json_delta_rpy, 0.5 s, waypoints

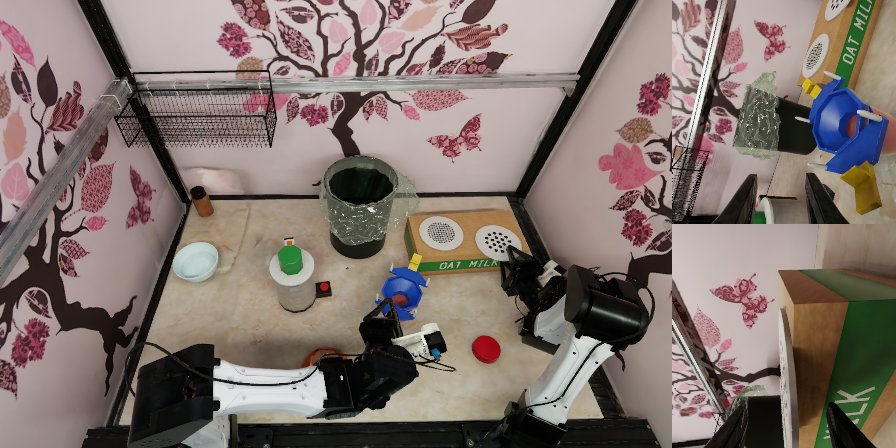R 418 -405 105, 98 16 -8, -8 0 -100, 54. L 209 -50 229, 93 -31 -18, -27 -29 -92, 36. Camera -132 62 905, 65 0 -76, -2 -100 -1

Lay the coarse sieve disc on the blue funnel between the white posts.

{"right": {"rotation": {"roll": 0.1, "pitch": 0.0, "yaw": 0.0}}, "left": {"position": {"x": 13.7, "y": 67.5, "z": -30.9}, "rotation": {"roll": -13.7, "pitch": 21.8, "yaw": -4.1}}}
